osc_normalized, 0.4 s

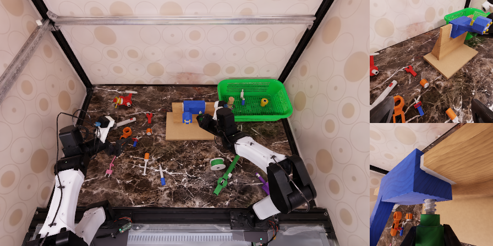R 409 -91 151, 70 51 -50, 1 -70 -71, 28. L 295 246 222, 70 -62 -36, -66 -75 1, 90. Camera -89 -15 912, 53 0 -85, 0 -100 0

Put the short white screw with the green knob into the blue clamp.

[0.060, 0.001, -0.015, 0.007, -0.001, -0.001, 0.45, 0.000, 0.000, 0.000, 0.000, 0.000, 0.000, -0.98]
